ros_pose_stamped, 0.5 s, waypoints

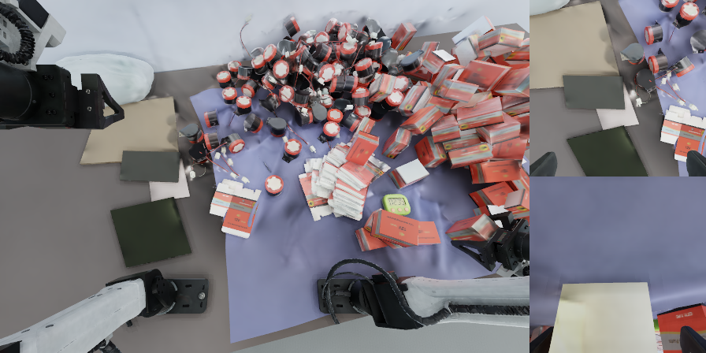R 139 -519 36, 41 35 -84, -60 80 3, 88. L 278 274 317, 50 0 -87, 0 -100 0, 94. Camera 58 -3 561, 41 0 -91, 0 -100 0
right_pose: {position: {x: 0.1390, y: -0.5186, z: 0.0361}, orientation: {x: -0.300, y: 0.912, z: 0.104, w: 0.259}}
right_gripper: {position: 0.0879}
left_pose: {position: {x: 0.2779, y: 0.2737, z: 0.3167}, orientation: {x: 0.967, y: 0.000, z: 0.256, w: 0.001}}
left_gripper: {position: 0.0940}

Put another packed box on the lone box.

right_pose: {position: {x: 0.1427, y: -0.5250, z: 0.0547}, orientation: {x: -0.308, y: 0.950, z: 0.010, w: 0.046}}
right_gripper: {position: 0.0885}
left_pose: {position: {x: 0.2778, y: 0.2736, z: 0.3167}, orientation: {x: 0.967, y: 0.000, z: 0.256, w: 0.002}}
